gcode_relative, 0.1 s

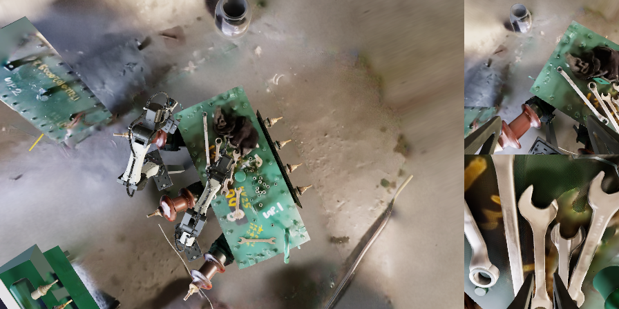R 318 75 37, 8 14 -99, 87 -49 0, 22. L 212 386 326, 43 27 -86, 53 -85 -1, 94. Camera 423 35 2001, -1 4 -100, 92 -40 -3

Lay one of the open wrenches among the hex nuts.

T1 G91 G1 X-0.1 Y0.2 Z-0.3 A0.1 B-0.2 C-0.1 S21.2
